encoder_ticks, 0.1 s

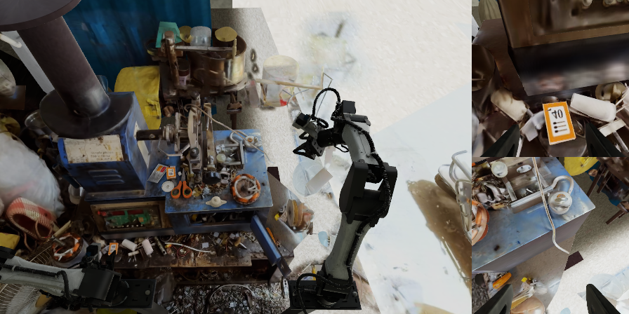R joints -9 118 102 -57 -43 -68, 464 -265 146, 30 64 -71, 91 -42 1, 67. L joints 83 167 36 47 65 85, 175 469 -197, 90 -7 -42, -9 -100 -2, 62. Camera -142 -29 933, 57 -1 -82, 0 -100 2
1951,3393,3207,1394,1562,1277,67,2987,3948,2463,2582,2782,3010,62

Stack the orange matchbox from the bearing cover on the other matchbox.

1944,3409,3244,1335,1512,1229,67,2988,3950,2462,2567,2786,3012,60
